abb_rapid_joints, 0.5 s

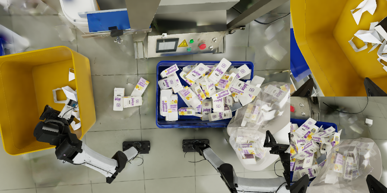R joints -66 89 123 -88 -37 -55, 218 -459 415, 75 -18 -64, -6 -98 20, 95. L joints 49 114 132 -64 0 90, 334 605 330, 45 53 -72, -48 -54 -69, 84. Camera 476 221 1063, -11 -6 -99, 0 -100 6
T_ROB_R: MoveAbsJ [-66.4,89.1,123.2,-88.4,-37.5,-55.4], vmax, fine, tool0;
T_ROB_R: g_MoveTo 94.6;
T_ROB_L: MoveAbsJ [48.6,113.9,131.8,-64.2,-0.5,90.2], vmax, fine, tool0;
T_ROB_L: g_MoveTo 84.0;

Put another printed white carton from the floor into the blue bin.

T_ROB_L: MoveAbsJ [39.8,105.2,129.2,-74.8,-5.8,92.0], vmax, fine, tool0;
T_ROB_L: g_MoveTo 84.4;
